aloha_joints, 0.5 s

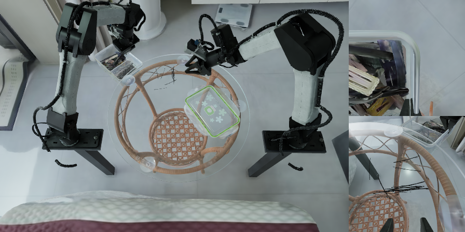R joints 39 117 60 12 -41 -29, 296 -22 42, 1 85 -53, 100 -5 -6, 29. L joints -22 140 105 -53 -14 -68, 445 261 -36, 12 22 -97, 72 -69 -6, 2. Camera -294 8 811, 44 2 -90, 2 -100 -2
[-0.391, 2.438, 1.831, -0.931, -0.249, -1.191, 0.02, 0.675, 2.042, 1.052, 0.209, -0.717, -0.500, 0.31]

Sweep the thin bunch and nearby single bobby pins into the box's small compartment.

[-0.423, 2.376, 1.771, -0.919, -0.257, -1.217, 0.00, 0.706, 1.991, 1.011, 0.316, -0.645, -0.433, 0.30]
